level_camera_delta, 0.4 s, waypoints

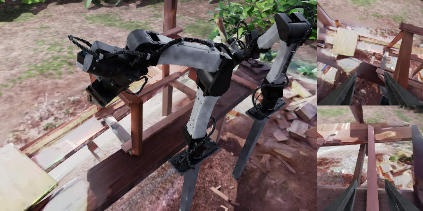R 396 762 1160, -54 67 51, 70 2 71, 60. L -180 462 529, -61 72 34, 49 0 87, 60. Camera 814, 0 69 72, 100 0 0

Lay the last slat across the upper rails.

R469550535495501494501 L500500500500500500499
